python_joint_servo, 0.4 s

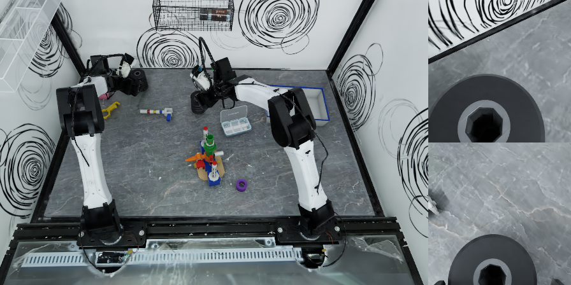R joints 29 134 105 -19 -16 -16, 509 31 85, 44 56 -71, 78 -62 -1, 76. L joints 9 143 109 -11 36 30, 623 309 54, 66 -48 -58, -58 -82 2, 76. Camera -196 20 860, 53 -4 -85, -3 -100 3
right.servo_j([0.501, 2.338, 1.834, -0.328, -0.279, -0.286])
right.gripper.move(0.076)
left.servo_j([0.165, 2.501, 1.894, -0.195, 0.621, 0.523])
left.gripper.move(0.076)

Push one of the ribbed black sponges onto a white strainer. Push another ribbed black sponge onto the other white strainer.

right.servo_j([0.515, 2.389, 1.876, -0.317, -0.265, -0.286])
left.servo_j([0.148, 2.546, 1.969, -0.185, 0.608, 0.506])
left.gripper.move(0.077)
